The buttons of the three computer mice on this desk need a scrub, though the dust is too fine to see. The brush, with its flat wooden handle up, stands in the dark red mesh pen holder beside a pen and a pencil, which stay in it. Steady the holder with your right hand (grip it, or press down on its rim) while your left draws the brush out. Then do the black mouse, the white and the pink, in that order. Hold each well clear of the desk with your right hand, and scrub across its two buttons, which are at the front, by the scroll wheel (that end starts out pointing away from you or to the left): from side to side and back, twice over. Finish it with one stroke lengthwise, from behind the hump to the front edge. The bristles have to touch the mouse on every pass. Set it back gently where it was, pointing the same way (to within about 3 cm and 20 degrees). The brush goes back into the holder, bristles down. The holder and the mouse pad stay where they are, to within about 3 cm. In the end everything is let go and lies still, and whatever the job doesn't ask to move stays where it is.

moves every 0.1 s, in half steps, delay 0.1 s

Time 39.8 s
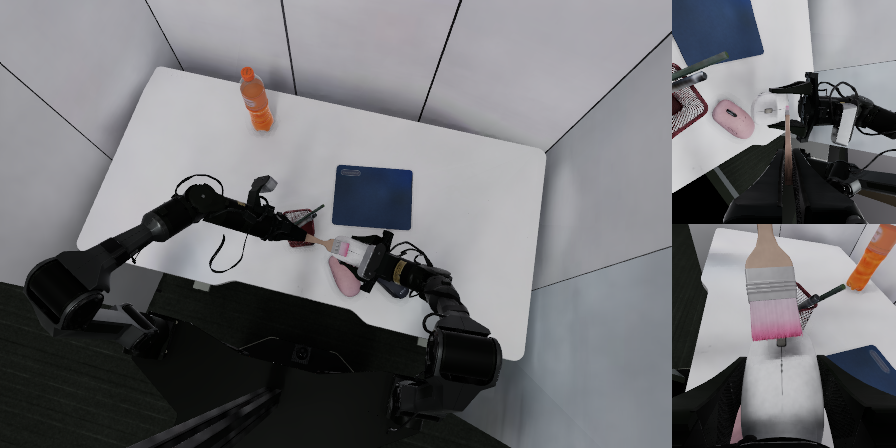C573 R508744307424549543539481590057 L483718308582556487552419474005

R496494492 L504510499
R496494492 L503508499
R497496495 L502506501
hold
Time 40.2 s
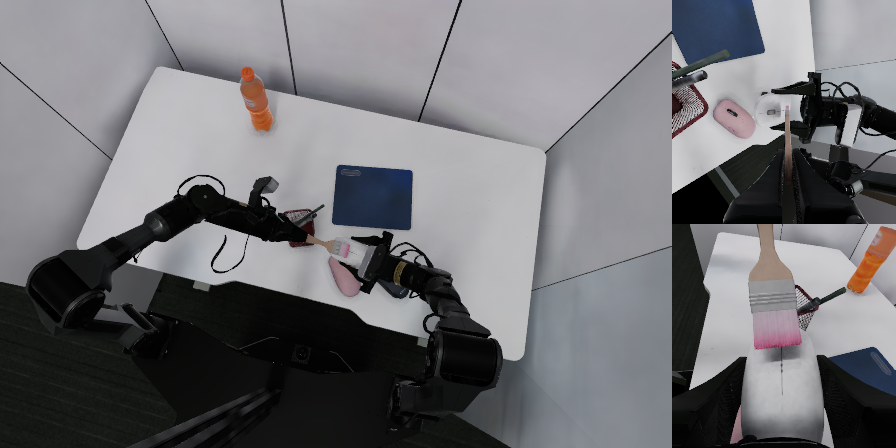C573 R507743306423547543539482590057 L483719308581557487552419474005

hold
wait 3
L492506504503500503495
L487512508506502506495
L480518508516510509495
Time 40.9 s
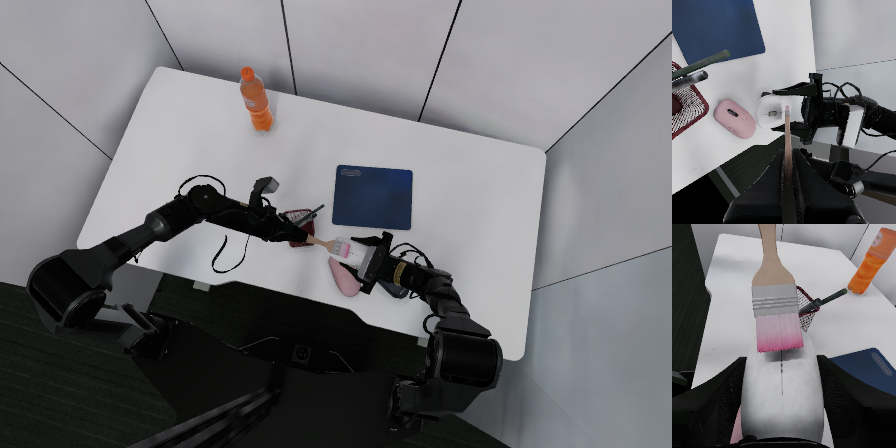C573 R507743306423547543539482590057 L483719308581557487553419473005

L477524507523516512495
L475524492539536511495
L475522479551554506495
L476518477549558503495
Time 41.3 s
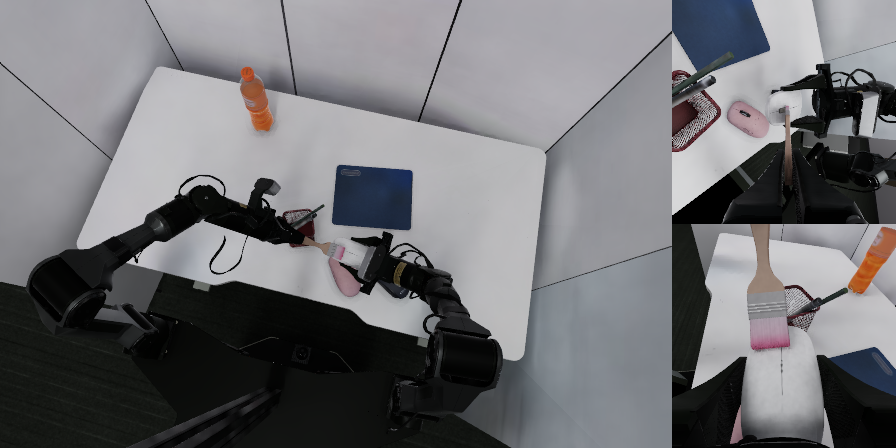C573 R507743306423547542539482590057 L481722307577562486551426456005

R501496504 L476516477546554502495
R501496504 L489506494514518502495
R501496504 L499496508487484502495
R501496504 L506494527453446503495
